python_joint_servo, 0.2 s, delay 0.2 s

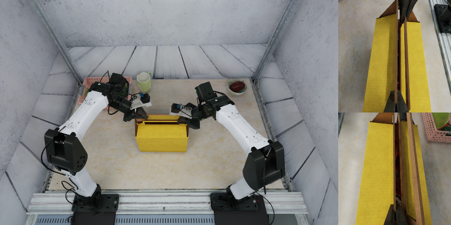R joints 23 90 78 -52 -38 -59, 298 -70 215, 9 70 -71, 99 -3 10, 2. L joints -17 102 95 -70 45 65, 318 80 229, -6 -72 -69, -100 0 8, 2. Camera -140 -36 950, 55 1 -83, 0 -100 -2
right.servo_j([0.393, 1.568, 1.361, -0.903, -0.660, -1.034])
right.gripper.move(0.002)
left.servo_j([-0.300, 1.776, 1.653, -1.214, 0.783, 1.137])
left.gripper.move(0.002)

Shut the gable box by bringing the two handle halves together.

right.servo_j([0.394, 1.571, 1.360, -0.910, -0.665, -1.030])
right.gripper.move(0.017)
left.servo_j([-0.310, 1.792, 1.631, -1.225, 0.761, 1.148])
left.gripper.move(0.000)
